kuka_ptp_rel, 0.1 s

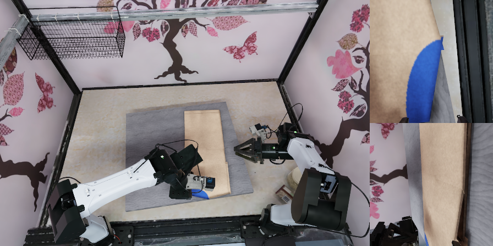R joints -15 83 48 -59 -68 -7, 251 -213 165, 24 90 -36, -4 -37 -93, 34. L joints -62 92 76 -61 14 34, 115 -12 146, -10 -31 -95, -99 15 6, 41. Camera -97 3 922, 54 -2 -84, -6 -100 -1

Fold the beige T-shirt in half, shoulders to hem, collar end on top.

R: GRIP(35.6)
L: PTP_REL {A1 -0.31, A2 0.79, A3 0.01, A4 0.86, A5 0.49, A6 0.97}
L: GRIP(41.9)
